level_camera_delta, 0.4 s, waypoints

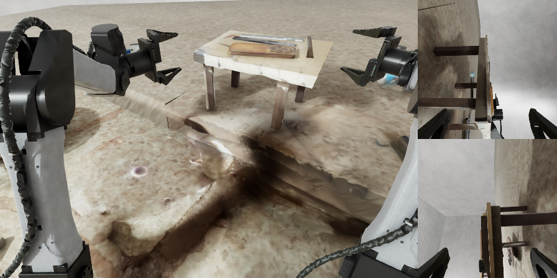R 369 225 664, -61 0 79, -4 100 -4, 93. L -97 228 691, 79 -2 61, -1 -100 -2, 92. Camera 408, -1 61 80, 100 2 0

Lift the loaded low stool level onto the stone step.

R500502498502500496501 L499511499494500501501
